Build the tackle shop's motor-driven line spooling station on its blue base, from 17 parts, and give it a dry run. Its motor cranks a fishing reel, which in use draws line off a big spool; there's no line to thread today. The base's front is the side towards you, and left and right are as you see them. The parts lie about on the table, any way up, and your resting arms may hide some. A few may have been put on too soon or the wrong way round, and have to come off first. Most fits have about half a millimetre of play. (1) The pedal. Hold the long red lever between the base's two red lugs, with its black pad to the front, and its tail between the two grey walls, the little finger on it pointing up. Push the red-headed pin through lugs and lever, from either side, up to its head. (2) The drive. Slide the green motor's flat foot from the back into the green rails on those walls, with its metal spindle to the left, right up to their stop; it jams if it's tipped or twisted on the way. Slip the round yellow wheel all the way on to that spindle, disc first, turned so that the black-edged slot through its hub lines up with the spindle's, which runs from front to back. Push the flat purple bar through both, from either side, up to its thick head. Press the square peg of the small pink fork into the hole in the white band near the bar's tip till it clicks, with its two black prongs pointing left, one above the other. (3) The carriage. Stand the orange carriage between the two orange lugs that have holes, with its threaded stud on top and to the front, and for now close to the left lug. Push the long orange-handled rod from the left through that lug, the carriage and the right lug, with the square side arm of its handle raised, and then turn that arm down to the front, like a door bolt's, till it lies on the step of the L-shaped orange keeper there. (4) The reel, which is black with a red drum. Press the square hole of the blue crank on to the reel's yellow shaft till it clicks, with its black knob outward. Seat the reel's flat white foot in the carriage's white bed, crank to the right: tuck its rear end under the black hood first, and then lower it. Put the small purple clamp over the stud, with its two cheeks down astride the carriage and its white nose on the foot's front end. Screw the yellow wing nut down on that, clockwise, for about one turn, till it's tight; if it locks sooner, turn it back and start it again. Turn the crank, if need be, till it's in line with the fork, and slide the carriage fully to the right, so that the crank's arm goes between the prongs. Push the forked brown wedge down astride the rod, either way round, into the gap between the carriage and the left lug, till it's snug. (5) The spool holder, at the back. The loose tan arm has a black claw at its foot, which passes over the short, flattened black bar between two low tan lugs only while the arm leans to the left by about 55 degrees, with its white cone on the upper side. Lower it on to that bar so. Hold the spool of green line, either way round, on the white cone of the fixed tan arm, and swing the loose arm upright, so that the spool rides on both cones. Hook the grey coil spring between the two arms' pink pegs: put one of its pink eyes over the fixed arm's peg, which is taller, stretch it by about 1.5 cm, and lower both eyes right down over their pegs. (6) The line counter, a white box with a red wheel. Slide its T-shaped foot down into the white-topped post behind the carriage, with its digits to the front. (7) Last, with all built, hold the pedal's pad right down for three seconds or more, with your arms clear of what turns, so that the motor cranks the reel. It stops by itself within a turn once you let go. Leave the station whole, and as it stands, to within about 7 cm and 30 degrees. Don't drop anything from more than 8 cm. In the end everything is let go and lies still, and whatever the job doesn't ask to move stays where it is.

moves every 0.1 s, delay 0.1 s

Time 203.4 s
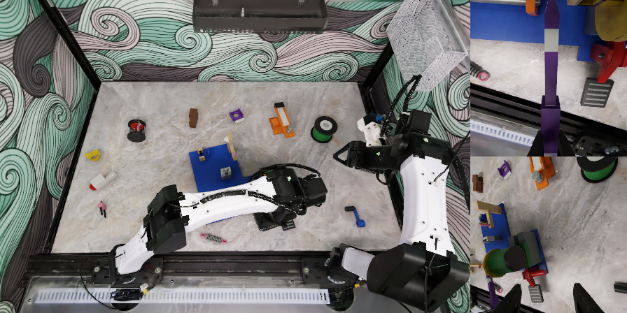C562 R573673344459581542589545500049 L523697304496600502594503533014

L514498491498504496490
L511500496498503496490
L507502500499503497490
L505502501499503498490
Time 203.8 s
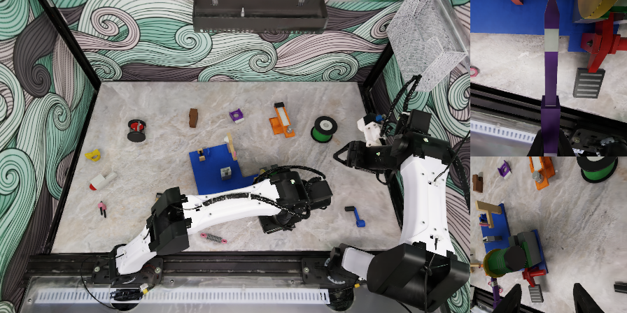C562 R573673344459581542589545500049 L527697303500600501596500530014

L502503502
L500504503
L498504505499500500490
L496504506
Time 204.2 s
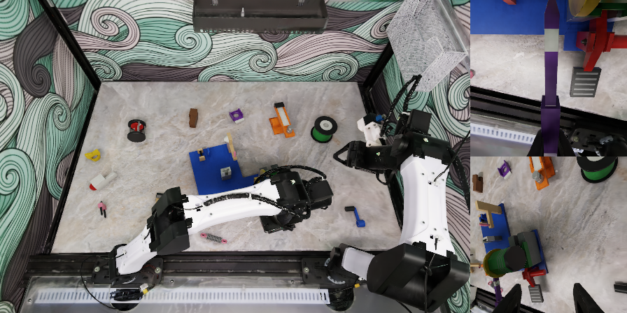C562 R573673344459581542589545500049 L528697303501600502596499528014

L496504505
L496504504
L497503502
L497503501
